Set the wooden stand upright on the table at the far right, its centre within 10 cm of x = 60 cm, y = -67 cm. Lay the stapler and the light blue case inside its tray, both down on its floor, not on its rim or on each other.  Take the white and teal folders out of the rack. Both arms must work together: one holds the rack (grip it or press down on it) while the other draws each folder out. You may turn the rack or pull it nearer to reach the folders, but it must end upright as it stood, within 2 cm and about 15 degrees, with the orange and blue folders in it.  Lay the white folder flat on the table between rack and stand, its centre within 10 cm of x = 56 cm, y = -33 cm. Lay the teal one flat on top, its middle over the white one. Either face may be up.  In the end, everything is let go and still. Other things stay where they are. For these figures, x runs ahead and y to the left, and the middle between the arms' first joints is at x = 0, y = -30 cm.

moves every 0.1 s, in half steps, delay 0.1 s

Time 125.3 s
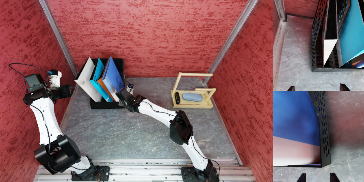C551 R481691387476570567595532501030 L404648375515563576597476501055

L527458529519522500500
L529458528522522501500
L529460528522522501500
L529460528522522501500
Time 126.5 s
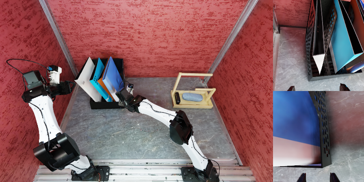C551 R481691387476570567595532501030 L407642378522556580597476490055

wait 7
R499502504 L499506504
R499506509 L502510512
R498514524500496500500 L507524532
R496524537500494500500 L511534549499498498500
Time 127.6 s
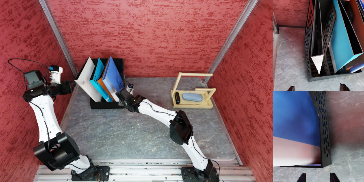C551 R481691387475570567595533501030 L409643380523556580597477489055

R489536548500492500500 L511548564
R488542557500492500500 L511558568499494496500
R488534551500494500500 L505550558499494496500
R484530546500494500500 L501540552499492498500
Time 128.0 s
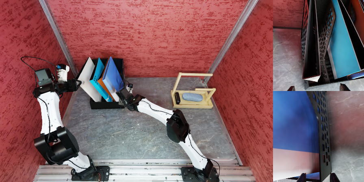C551 R480698394475571566595532502030 L413650390525557578596475487055

R482526540501494502500 L499530545502492499500
R483528536 L499530540502492499500
R494526525 L496524527500494500500
R498526524 L494522519499494498500
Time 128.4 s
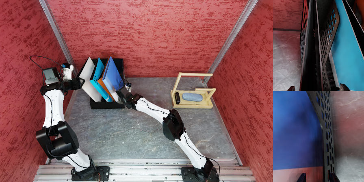C551 R476701398473570566594534504030 L414653396524556579596475488055

R499522522 L494520513
R498518524 L498516511
R496522520 L499518511
R496526514497496497500 L499520509
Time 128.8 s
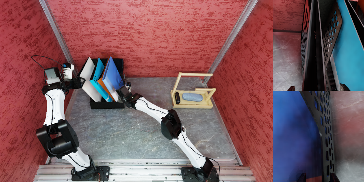C551 R476702401473569567594534503030 L414654398524555580596475489055

R496528512497496497500 L496522508
R496528514497496497500 L496520506
R495526510497494497500 L497518503
R496524506497494497500 L496516501497496499493
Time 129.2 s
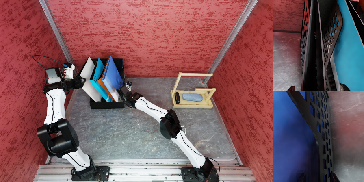C551 R477704404474569568594534502030 L414655399524555580596475489055

R494524500495494498500 L498516501497496499493
R494520500495494498490 L497518499496496499487
R494520500495494498490 L497518499496498499491
R497520499497494497495 L497514499497498499495
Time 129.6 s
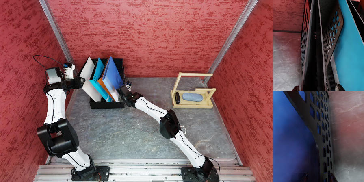C551 R476704405473569567594534503023 L414655399523555580596475490042

R499518498497496497500 L497510499
R499516498 L498506501
R499514498
R499514498497498497494
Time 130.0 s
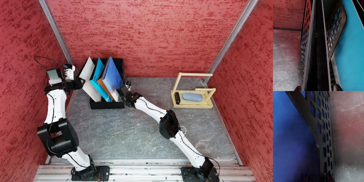C551 R476705405473569567594533503021 L414657399523556579596474491040

R499512498497498499494
R499504498
hold
R499496498
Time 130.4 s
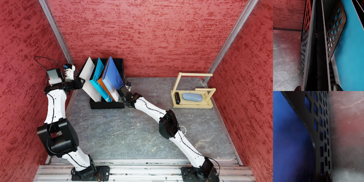C551 R476707405474571566595532504016 L414657399523556580596474491040

R500496500
R497496499501500502485 L498498501500500500460
R500494500501500502485 L500498500500500500460
R497494497501500502490 L500496500500500500482
R497496497499500503490 L500496500500500500482
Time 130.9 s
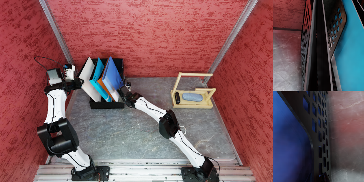C551 R477707405474571566595531504011 L413657399523556579596474491019

R497494497499500503490 L500496500500500500482
R497496497
R497494497
R497496497
R497496497
R497496497
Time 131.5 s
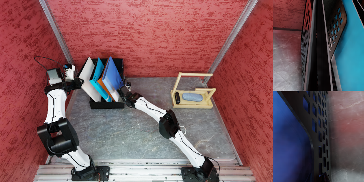C551 R477707405474571566595531504011 L413657399523556579596474491019

R497496497
R497496497
R497496499
R497496499
R497496499
R497496499
R497496499
R497496499
R497496499 L499488498
R497496499 L497478499
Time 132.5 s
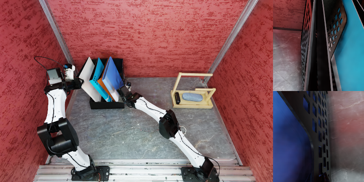C551 R477707405474571566595531504011 L413657399523557579596474491019

R497496499 L495452498
R496496501 L494428500
R496496501 L493402498
R496496501 L492392494
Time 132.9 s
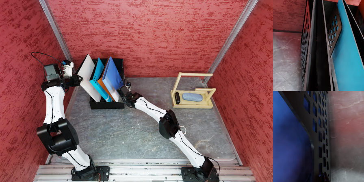C551 R477707404474571565595530505011 L413649399522557579596474491019

R495496504 L492392488
R495496504502502506491 L492396484
R496496506502502506491 L505436454497498499490
R495496504502502506491 L518472428495496498490
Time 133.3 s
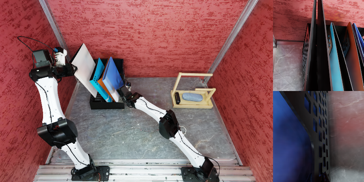C551 R477707404475572565595529505010 L412629399521555581597476492019

R495496504502502506491 L523502418492494496490
R495496504 L524492411497490499490
R495496504 L520482411505488502490
R495496504 L519480409507486502490
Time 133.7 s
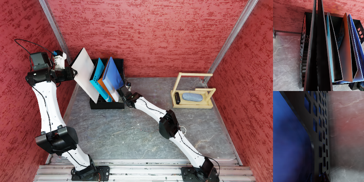C551 R477707404475572565595530504010 L416629385519560578596474497019

R495498504 L511478441510490503490
R498496505 L511480445511490502490
R497496503 L511490441509490501490
R497498503 L514498425506486500490
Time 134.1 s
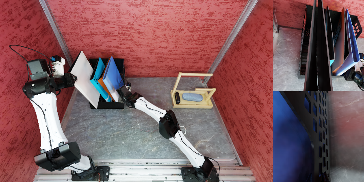C551 R477707404474571565595531503010 L419628374515559579597474501019

R497496503 L510486444509490501490
R497496503 L511484441509490501490
R499498503 L510492437504490501490
R499498503 L513506421502488499490
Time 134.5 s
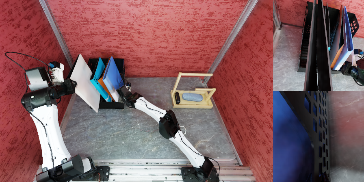C551 R477707404474571565595531503010 L422626364511557582597475504019

R499498503 L509502440502490499490
R497498503 L512500437503490501490
R497498503 L513502434502490499490
R497498503 L513512426499488498490
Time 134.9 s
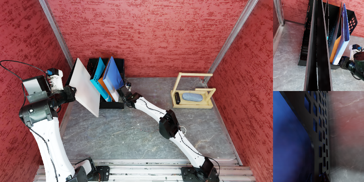C551 R477707404474571565595532503010 L425625353507556583597475508019

R499498503 L509510440499490498490
R497498503 L510508448500492500490
R499498503 L505510460497494499490
R499498503 L504514463497494499490
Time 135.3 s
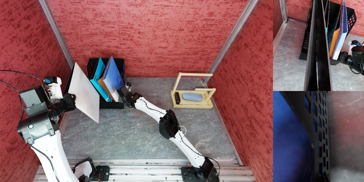C551 R477707404474571565595532503010 L427624343504555583596475512019

R497498503 L503512467497494499490
R499498503 L505510471
R499496503 L505508477
R499498503 L502508487
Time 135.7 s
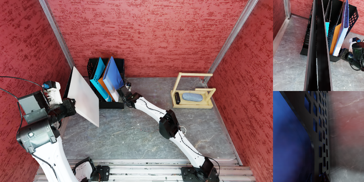C551 R477707404474571565595532503010 L428625337500557582595475517019

R499498503 L505506490502500499490
R499498503 L506504487
R499498503 L507504485
R499498503 L507504485
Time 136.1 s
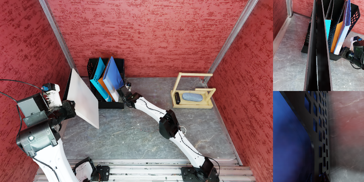C551 R477707404474571565595532503010 L428625334499557582595475519019

R499498503 L506506494
L506506498
R499498503 L504506505
L504506505
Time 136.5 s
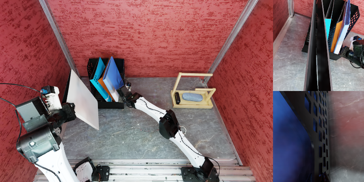C551 R477707404474571565595531503010 L429625332498556583595475519019

L504504505
L504504505
L502502506
L501498504
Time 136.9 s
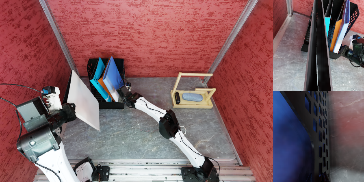C551 R477707404474571565595531504010 L429626333500557582595474518019

L499494504
L498492505
L497492503
L497496503
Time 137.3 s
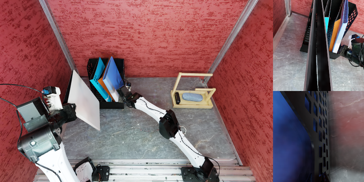C551 R477707404474571565595531504010 L429626333501556583595474517019

hold
hold
hold
hold
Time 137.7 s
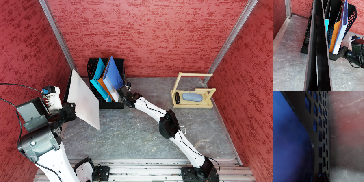C551 R477707404474571565595531504010 L429626333500555583595475516019

hold
R500498500500500500514
R500500500
R504498501499500498511
R526514489495500485500
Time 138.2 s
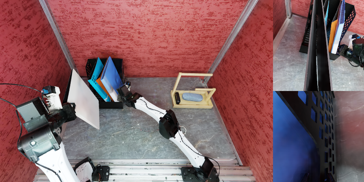C551 R473704406468566567592540505022 L429626333500555583595475516019

R535522479490500478500 L504500499499502503490
R536520477490500478500 L510500499499506504490
R539508465490500476500 L523500499501516508490
R541494454490502476500 L535500498502526512490
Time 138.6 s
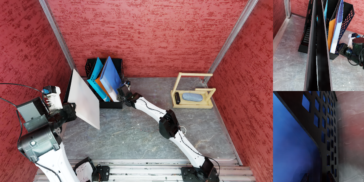C551 R472704407466565568591542506023 L430626333502555584596475514019

R546470442490500476500 L548500498501536516490
R545446434492502477500 L559502501503544520490
R558436429494502477500 L567502498503550520490
R571440429493502475500 L566502496505550521490
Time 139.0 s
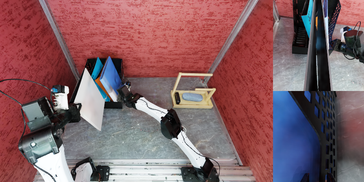C551 R473700402465566567591541506023 L438626333513555583598483496019

R601466436492502471500 L556504496505542521490
R621484446493504468500 L549506496505538520490
R632500448495502466500 L541506496507532519490
R606504464495502468500 L522504501505518515490
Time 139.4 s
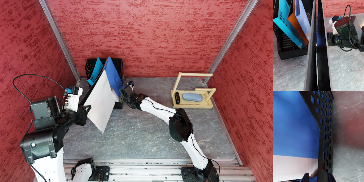C551 R482692393465567566591540507023 L449627332529555578595492470019

R608502469497502467500 L520512497508518516490
R615500467497500467500 L523520494510518518490
R634508452494498464500 L533526491511522519490
R613502461495500466500 L521516495510516516490
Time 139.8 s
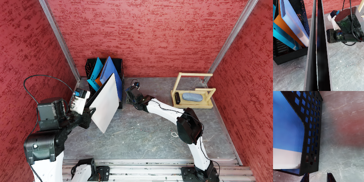C551 R493691390468567567593537508023 L454631330536555575591499458019

R610496462495498468500 L521514499514512516490
R612502457495498468500 L524516502519512517490
R632518446491498463500 L539524495521518518490
R613516455490500465500 L522512501517508513490
